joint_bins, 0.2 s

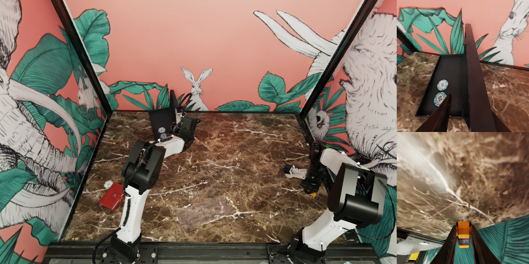R joints -19 98 61 -57 12 -71, 243 -426 45, -14 -18 -97, 78 -63 0, 25. L joints -25 127 87 8 -39 -18, 566 154 105, 86 29 -43, 29 -95 -6, 44. Camera -124 67 878, 64 -1 -77, 0 -100 2

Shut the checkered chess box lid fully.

138 134 144 108 125 166 57 134 121 116 136 133 103 118
